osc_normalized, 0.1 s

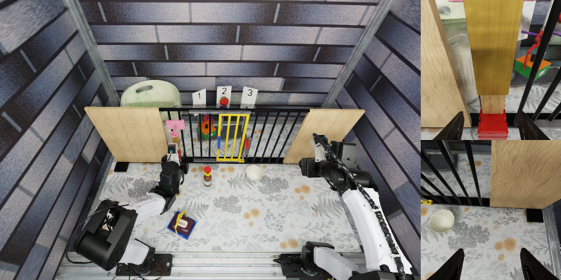R 305 -321 230, 70 1 -72, 4 -100 2, 67. L 392 206 168, 98 1 -18, 1 -100 0, 61. Camera -128 70 886, 64 -1 -77, 0 -100 1

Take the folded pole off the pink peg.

[0.000, 0.000, 0.000, 0.000, 0.000, 0.000, -0.43, 0.005, 0.005, 0.006, -0.002, -0.003, 0.003, 0.57]
